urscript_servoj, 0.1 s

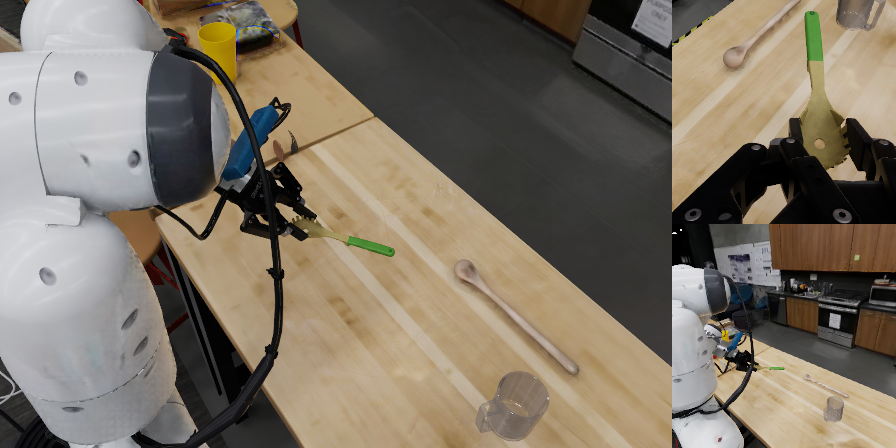R joints -10 3 60 -138 -54 104 -31, 391 185 203, 39 -70 -60, -90 -43 -9, 39. Camera -12 -292 919, 46 47 -75, 71 -71 0
servoj([-0.1770, 0.0493, 1.0553, -2.4100, -0.9387, 1.8117, -0.5429])
rq_move(143)

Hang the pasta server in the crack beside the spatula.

servoj([-0.0984, 0.3661, 1.0004, -2.0450, -0.7066, 1.5765, -0.3780])
rq_move(254)
